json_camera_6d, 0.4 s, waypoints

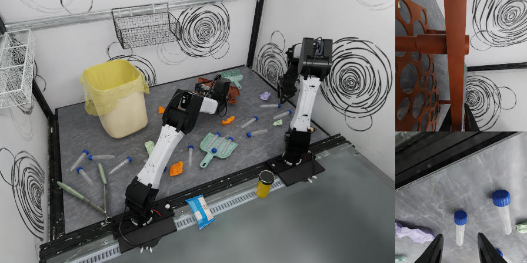R 414 -164 1232, -14 72 68, 1 69 -72, 40. L 105 -211 1223, 6 -48 87, 26 -84 -48, 10. Camera 792, 0 -72 -69
{"right": {"position": [0.414, -0.164, 1.232], "rotation": [0.991, 0.093, 0.101, 0.008, 0.690, -0.724], "gripper": 0.040}, "left": {"position": [0.105, -0.211, 1.223], "rotation": [-0.965, -0.250, -0.077, 0.255, -0.839, -0.480], "gripper": 0.010}}

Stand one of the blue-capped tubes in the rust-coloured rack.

{"right": {"position": [0.414, -0.164, 1.232], "rotation": [0.991, 0.094, 0.101, 0.008, 0.690, -0.724], "gripper": 0.040}, "left": {"position": [0.086, -0.250, 1.164], "rotation": [-0.812, -0.468, -0.348, 0.581, -0.700, -0.416], "gripper": 0.000}}
